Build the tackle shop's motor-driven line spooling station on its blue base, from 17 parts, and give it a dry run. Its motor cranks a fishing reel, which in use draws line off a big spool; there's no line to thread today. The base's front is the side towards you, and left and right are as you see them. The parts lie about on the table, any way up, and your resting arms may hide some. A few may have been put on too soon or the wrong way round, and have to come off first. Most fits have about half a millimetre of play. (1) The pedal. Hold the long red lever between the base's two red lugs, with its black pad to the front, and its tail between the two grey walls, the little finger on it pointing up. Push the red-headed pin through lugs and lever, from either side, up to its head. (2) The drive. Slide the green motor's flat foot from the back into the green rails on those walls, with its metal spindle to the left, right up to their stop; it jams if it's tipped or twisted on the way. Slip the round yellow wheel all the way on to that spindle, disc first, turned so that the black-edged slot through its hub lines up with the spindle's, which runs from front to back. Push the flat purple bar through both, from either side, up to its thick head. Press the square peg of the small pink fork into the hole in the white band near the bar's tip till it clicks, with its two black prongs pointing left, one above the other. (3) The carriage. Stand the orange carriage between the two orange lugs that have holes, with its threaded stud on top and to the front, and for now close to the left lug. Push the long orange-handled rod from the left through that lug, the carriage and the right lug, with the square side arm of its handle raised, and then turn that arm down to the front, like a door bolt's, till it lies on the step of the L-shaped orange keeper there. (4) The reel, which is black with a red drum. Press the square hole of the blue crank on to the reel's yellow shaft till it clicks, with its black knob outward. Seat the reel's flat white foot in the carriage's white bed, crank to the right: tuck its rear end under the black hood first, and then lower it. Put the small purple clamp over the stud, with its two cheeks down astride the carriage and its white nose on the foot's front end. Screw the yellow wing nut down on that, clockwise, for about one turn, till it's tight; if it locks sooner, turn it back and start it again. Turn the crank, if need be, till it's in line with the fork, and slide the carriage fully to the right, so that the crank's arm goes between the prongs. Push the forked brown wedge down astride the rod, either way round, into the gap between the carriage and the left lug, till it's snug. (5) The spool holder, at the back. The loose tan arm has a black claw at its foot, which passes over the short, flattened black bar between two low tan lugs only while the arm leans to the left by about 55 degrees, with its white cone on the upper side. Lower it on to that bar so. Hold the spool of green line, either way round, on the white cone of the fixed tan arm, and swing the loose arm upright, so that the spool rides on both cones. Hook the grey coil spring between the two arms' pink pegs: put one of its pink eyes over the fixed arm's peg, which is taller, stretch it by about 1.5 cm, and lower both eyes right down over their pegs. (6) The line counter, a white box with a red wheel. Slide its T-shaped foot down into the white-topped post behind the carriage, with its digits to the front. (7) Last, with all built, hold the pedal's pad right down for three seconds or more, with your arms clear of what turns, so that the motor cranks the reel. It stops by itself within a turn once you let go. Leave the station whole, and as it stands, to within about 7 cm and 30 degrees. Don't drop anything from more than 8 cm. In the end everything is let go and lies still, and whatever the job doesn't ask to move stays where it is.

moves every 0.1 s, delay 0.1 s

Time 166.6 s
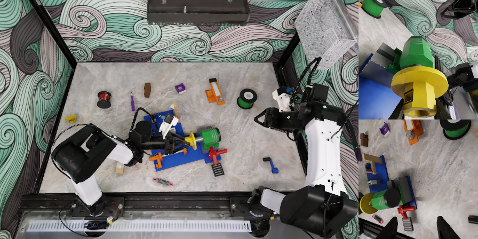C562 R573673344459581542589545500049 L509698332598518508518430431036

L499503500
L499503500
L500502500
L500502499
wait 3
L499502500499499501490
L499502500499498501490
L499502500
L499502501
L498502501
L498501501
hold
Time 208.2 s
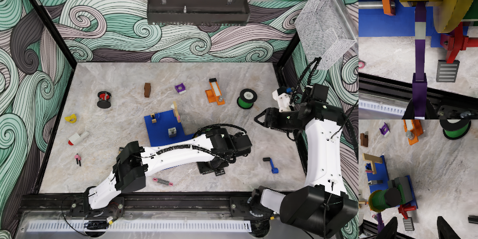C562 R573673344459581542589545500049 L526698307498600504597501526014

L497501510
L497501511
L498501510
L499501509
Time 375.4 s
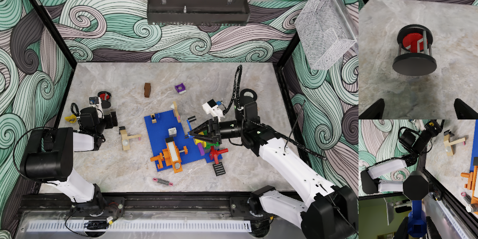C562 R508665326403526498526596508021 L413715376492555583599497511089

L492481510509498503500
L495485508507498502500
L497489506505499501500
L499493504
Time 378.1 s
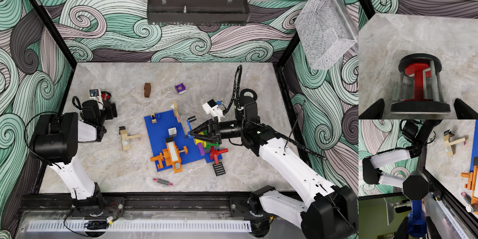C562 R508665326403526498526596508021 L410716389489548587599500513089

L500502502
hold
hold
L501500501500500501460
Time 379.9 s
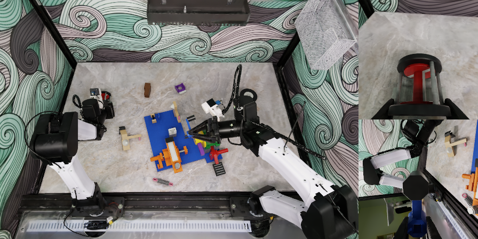C562 R506664326403525498525596510021 L410716389489552584599501513064

R491508496 L531464495502512498490
R494512495498500499490 L540462496506516498490
R495514494497500498490 L546465496507519497490
R497514495497500498490 L536475496505516497490
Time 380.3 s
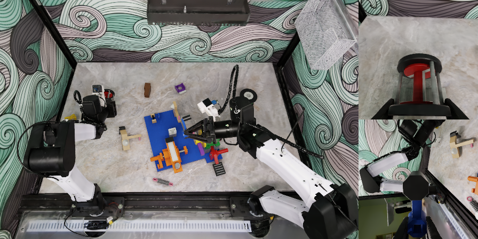C562 R503663325403524498524597511021 L419707387498552586600500502064

R499514496497500498490 L536479491504516497490
R500514497497500498490 L538479487504517497490
R501514497497500498490 L544475483505519497490
R501513496497500498490 L536478487505516497490
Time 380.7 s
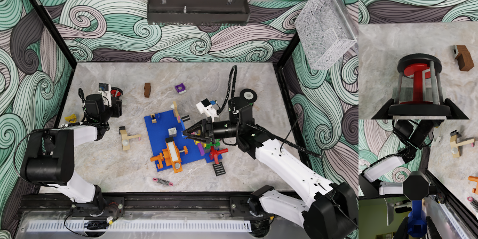C562 R503663325403524498524597511021 L427703385508551586600498491064

R501512496497500498490 L535479485506516497490
R501510497 L536481482505517497490
R500506498 L541479478505519497490
R500503498 L545475475506520497490
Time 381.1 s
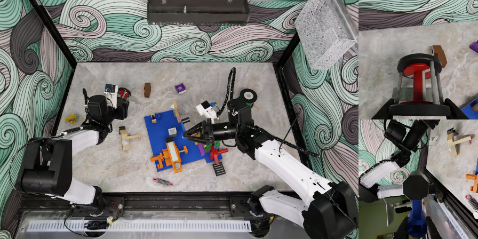C562 R503666324403525497525596509021 L437699381520549585598497478064

R500502499 L546474474506521496490
L543477472505521496490
L541480470505521496490
L540481467505521496490
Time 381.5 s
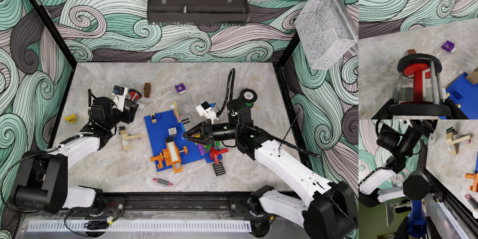C562 R503666324403526497525596508021 L449692375536545582592496462064

L539482466505521496490
L538481464505521496490
L537481463505521496490
L534483463505521496490
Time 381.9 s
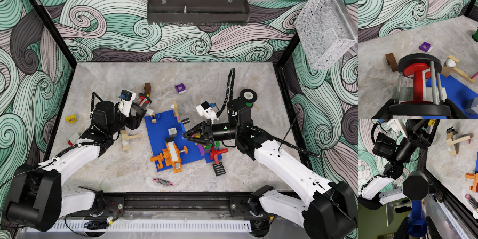C562 R503666324403526497525596508021 L460687366550542576584495446064

L533484461505522496490
L532485459504522496490
L531486458504521496490
L529486456504522495490
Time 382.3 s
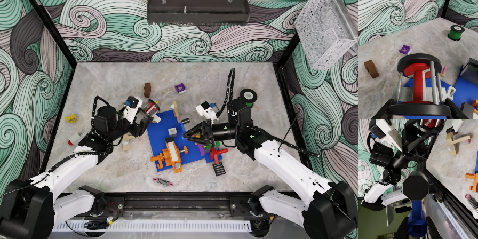C562 R503666324403526497525596508021 L469683356564539567574495433064

L527487454504522495490
L524489456504521496490
L524489454504522496490
L523490453504522495490
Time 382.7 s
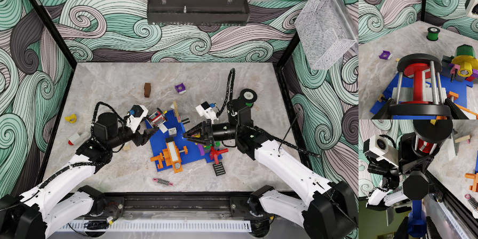C562 R503666324403526497526596508021 L476679344575535556561496421064

L520491455504521495490
L517493458504520496490
L514493463503518496490
L512494467503516496490
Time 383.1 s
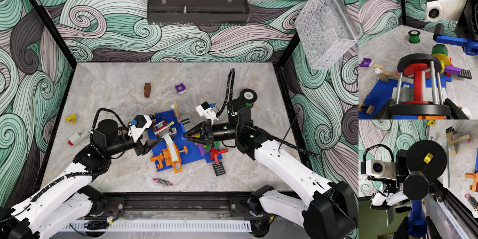C562 R503666324403526497526596508021 L481677333584531544547497412064

L510495470503514497490
L507497476502511497490
L506497479502510497490
L505497481502509497490
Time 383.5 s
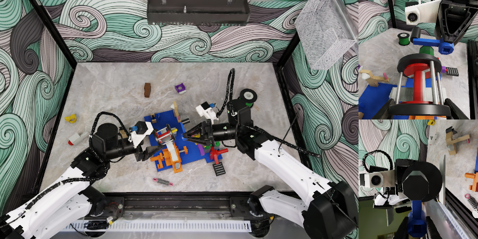C562 R503666324403526497526596508021 L483675327588529537540498408064

L506497481502509497490
L506496481503510497490
L505496482503509497490
L505497482503509497490
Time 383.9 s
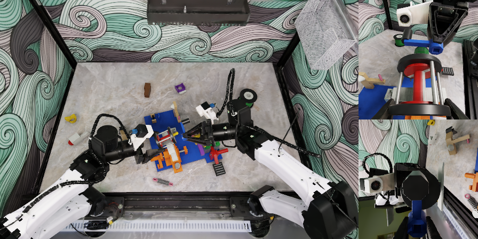C562 R503666324403526497526596508021 L484674324590528534536498407064

L504498484502508497490
L504498487502507497490
L503499490501506497490
L503498490502506497490
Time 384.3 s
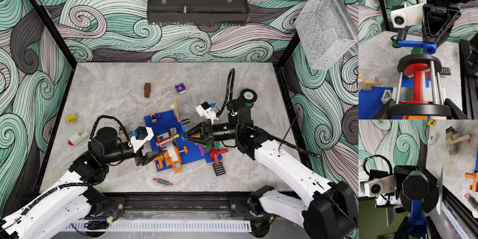C562 R503666324403526497526596508021 L484674322590527533534499406064

L503498491502506497490
L503497491502506497490
L503495493502505497490
L502494496503504497490
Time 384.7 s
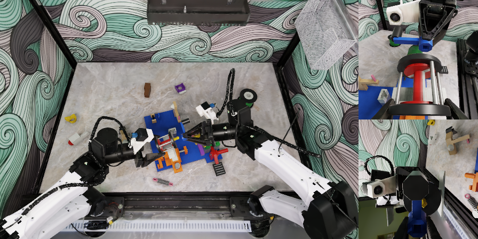C562 R503666324403526497526596508021 L485675320592527529531497405064

L501494498503502498490
L501497499
hold
hold
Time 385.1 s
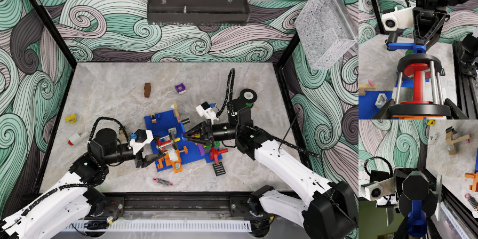C562 R503666324403526497526596508021 L485673319593524528529500404064

L499502501
L499502501
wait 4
R498499500501502502490
R496499501501503503490
R495500500501503503490
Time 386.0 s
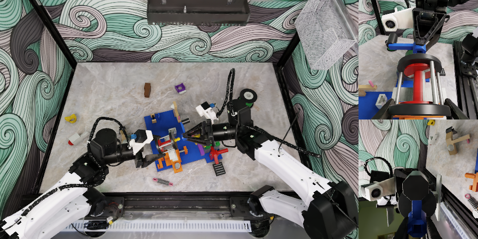C562 R503666324403526497525596507021 L485673319593524528529500404064

R496500499502502502490
R496498500502502502490
R497497500502502502490
R497499499
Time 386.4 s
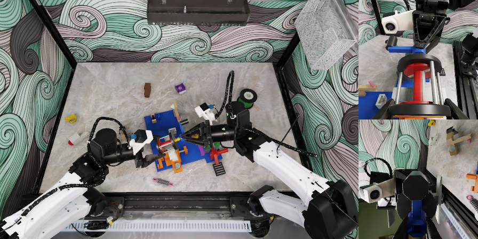C562 R501667324403525498524597507021 L485673319593524528529500404064

R497499499
R496499499
R496499500
R496499500
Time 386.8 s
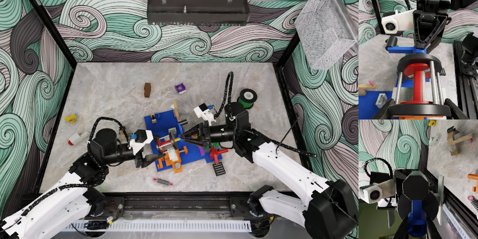C562 R501667323403524499524597506021 L485674320593525528529500404064

R495500499
R494500498
R494500498
R493499497
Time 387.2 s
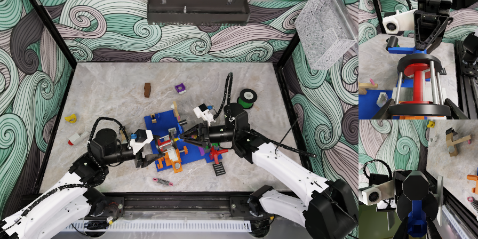C562 R500668324403525500525597506021 L485674320592525529530499405064

R493498496502498502490 L501498499
R493498495503498502490 L502497499
R494498495502497502490 L502497499
R494497494503497502490 L502497499
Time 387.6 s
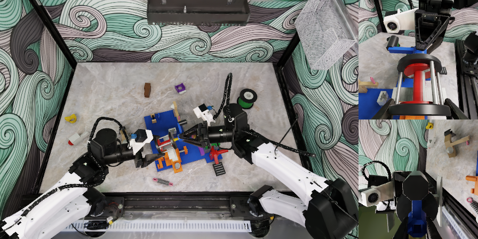C562 R500668324403526501526596505021 L485675320592526529531499405064

R500500500500500500490 L502497499
L502496499
L502496499
L502496499
R501500499 L502497499
R503499500499499500490 L502496499
R504499501496498501490 L502496499
R505498502492497501490 L501496499
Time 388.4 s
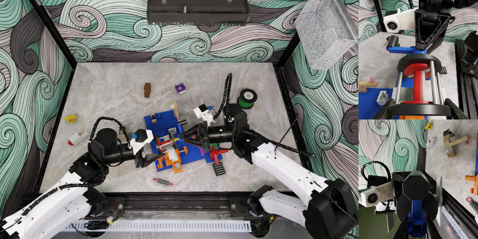C562 R500669324404526501526596504021 L485675320592526529530499405064

R504499501488499499490 L501496499
R504500500485502497490 L500496500
R503501498484504495490 L500496500
R503502497482505494490 L500497500
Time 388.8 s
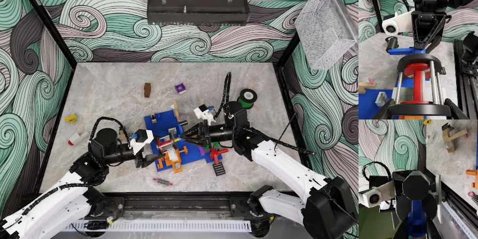C562 R501669324404527497527596495021 L485675320593526528529499404064

R503501498479506493490 L500497500
R503501499477507492490 L500497501
R503501500475508491490 L499497501
R503501500475509491490
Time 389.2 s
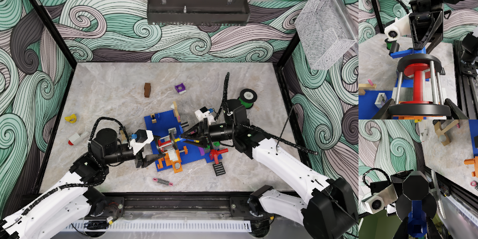C562 R501668324405531496531593478021 L485674319593525528529499404064

R502503500475509491490
R502502500476508491490 L499504501
R500499501480506493490 L499505501
R499496503484505495490 L499505501
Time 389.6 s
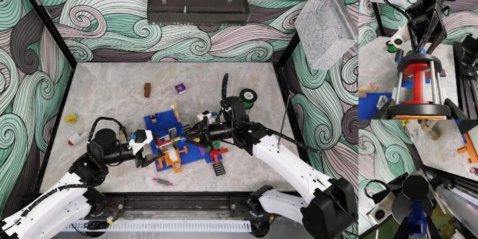C562 R502668324407538495536582455021 L485673319593523528529501404064

R499497502490504496490 L500505501
R500499501494503497490 L500505500
R500499500496502498490 L500504500
R500499500498501499490 L499503501
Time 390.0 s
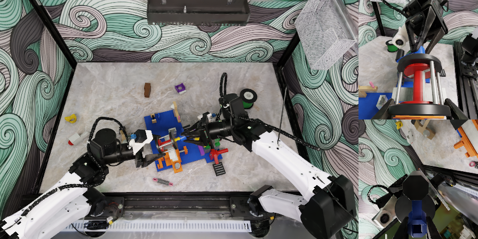C562 R502668324408539494536577448021 L485673320593523528529500404064

R499498501 L499503501
R499497501 L500502501
R499497501
R499498501
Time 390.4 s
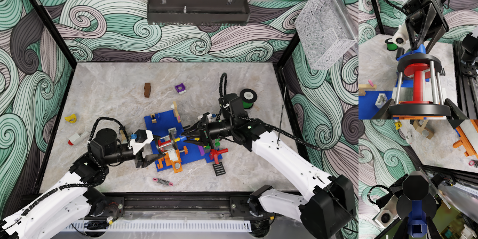C562 R502668324408540494537577447021 L485674319593525528529499404064

hold
hold
hold
hold
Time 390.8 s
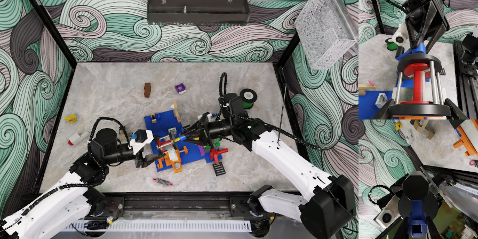C562 R501667324409540494537576447021 L485674320593525528529499404064

hold
hold
R500501501500502500490
R499502502499505499490
R499502502499504499490
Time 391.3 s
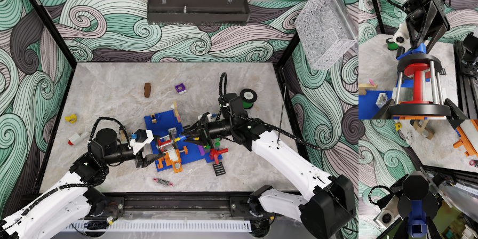C562 R501668324409541495537575445021 L485674320593525528529499404064

R500501502501503500490
R500499501
R500499500503500502490
R500498500503500502490
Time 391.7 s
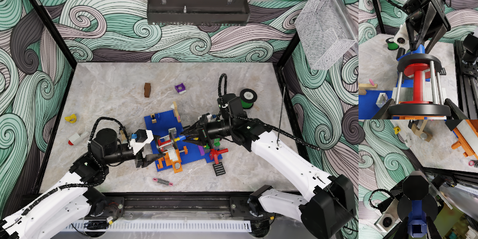C562 R501668325409542496536574443021 L485674320593525528529499404064

R500498500503500502490
R500498499503500502490
R500498499503500502490
R500498499503500502490
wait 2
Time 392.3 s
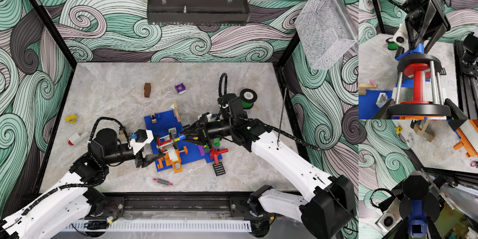C562 R501667325409541497535575445021 L485674320593525528529499404064

R501502499
R500502500
hold
hold
